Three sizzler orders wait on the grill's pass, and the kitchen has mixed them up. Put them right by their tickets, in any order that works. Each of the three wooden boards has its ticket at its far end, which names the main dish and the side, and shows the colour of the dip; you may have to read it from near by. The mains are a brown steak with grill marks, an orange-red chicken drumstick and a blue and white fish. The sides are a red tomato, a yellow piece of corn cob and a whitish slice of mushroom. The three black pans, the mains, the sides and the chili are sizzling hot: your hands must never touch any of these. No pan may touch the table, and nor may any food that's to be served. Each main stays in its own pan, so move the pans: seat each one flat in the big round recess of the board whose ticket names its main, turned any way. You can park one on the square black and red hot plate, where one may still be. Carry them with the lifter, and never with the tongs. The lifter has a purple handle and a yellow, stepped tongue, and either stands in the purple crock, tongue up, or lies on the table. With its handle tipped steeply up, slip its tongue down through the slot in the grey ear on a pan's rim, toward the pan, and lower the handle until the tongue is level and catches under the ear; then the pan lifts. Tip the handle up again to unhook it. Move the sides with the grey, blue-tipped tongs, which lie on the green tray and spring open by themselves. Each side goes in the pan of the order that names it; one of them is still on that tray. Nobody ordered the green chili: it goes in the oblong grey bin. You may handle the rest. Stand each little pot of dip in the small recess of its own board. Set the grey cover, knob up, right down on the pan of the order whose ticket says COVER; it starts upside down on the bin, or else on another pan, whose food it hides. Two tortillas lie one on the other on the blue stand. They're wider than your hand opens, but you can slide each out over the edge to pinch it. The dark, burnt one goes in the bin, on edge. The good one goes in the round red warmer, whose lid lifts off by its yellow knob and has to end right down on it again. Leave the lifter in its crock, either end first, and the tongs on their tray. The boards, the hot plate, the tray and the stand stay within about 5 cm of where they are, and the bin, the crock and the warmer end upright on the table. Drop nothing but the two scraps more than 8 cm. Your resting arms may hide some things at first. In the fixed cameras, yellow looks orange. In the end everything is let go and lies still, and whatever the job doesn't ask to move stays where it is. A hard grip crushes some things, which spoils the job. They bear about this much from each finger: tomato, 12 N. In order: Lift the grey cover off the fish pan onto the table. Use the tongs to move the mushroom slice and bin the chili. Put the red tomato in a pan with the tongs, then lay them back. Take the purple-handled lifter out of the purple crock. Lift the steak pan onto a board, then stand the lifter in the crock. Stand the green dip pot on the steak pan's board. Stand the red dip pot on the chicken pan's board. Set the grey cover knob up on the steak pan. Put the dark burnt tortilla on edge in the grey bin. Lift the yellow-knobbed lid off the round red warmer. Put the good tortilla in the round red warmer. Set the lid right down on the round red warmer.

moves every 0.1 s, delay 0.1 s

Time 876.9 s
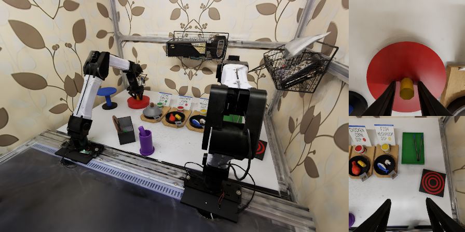C532 R556587404520583553594500465068 L437625512509597523593499464046

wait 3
L500488501503500499500
L501476502505500498500
L501465503508500497500
L501454504510500496500
L500460500506500497500
L499472497501500499500
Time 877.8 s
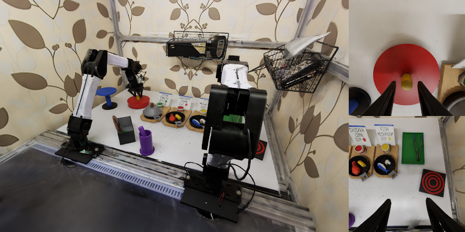C532 R556587404520583553594500465068 L437618513511596527593499464046

L494476485
L489473476499499500500
L480466458504499499500
L473459445509499497500
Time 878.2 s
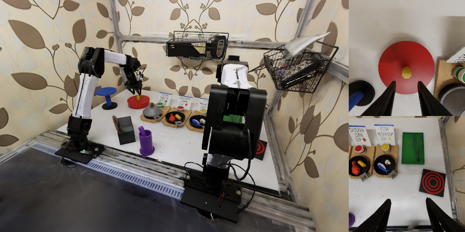C532 R556587404520583553594500465068 L436613508511596526593499464046

L470454439514500495500
L471452445518500493500
L473456448519500493500
L473460447518500494500
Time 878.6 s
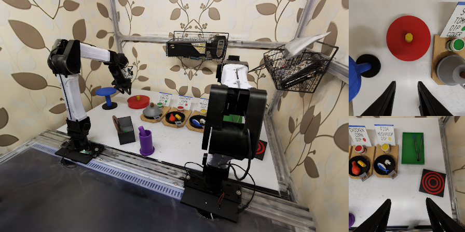C532 R556587404520583553594500465068 L425602484513593535594500465046

L475465449516500494500
L476467450515501495500
L481474458511501495500
L484481461508502497500
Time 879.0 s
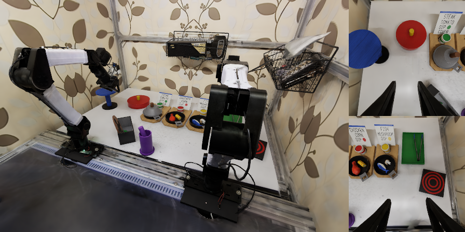C532 R556587404520583553594500465068 L415590467517584552594502466046

L491494473502502498500
L495504481497502499500
L499507490496502499500
L501506495496501499500
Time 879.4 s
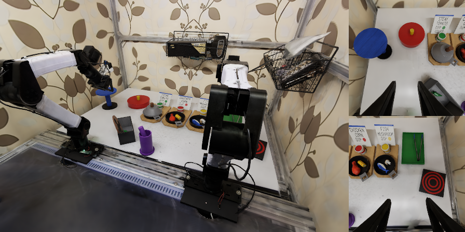C532 R556587404520583553594500465068 L411586459519581556594502466046

L502503497
L502501499
L503500499
L503499499
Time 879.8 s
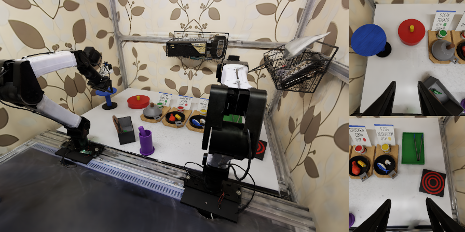C532 R556587404520583553594500465068 L411587458518582554594502466046

L502499500
L502499500
L501498501
L500498501
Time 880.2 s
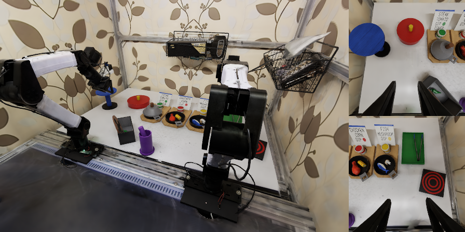C532 R556587404520583553594500465068 L411588458520582553594500465046

L500498501
L500498501
L500498501
L500498501
L500498501
L500498501
L500498501
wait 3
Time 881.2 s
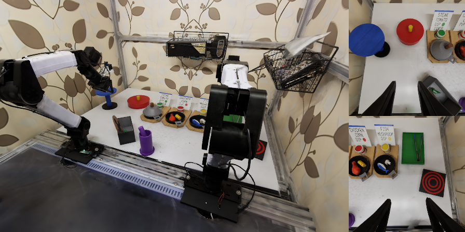C532 R556587404520583553594500465068 L411588458520582553594500465046

hold
hold
hold
hold
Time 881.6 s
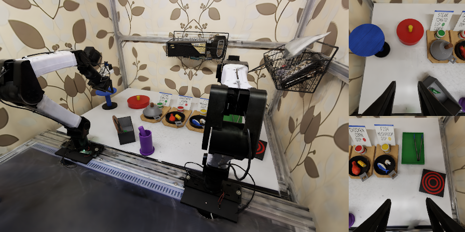C532 R556587404520583553594500465068 L411587458520582553594500465046

done
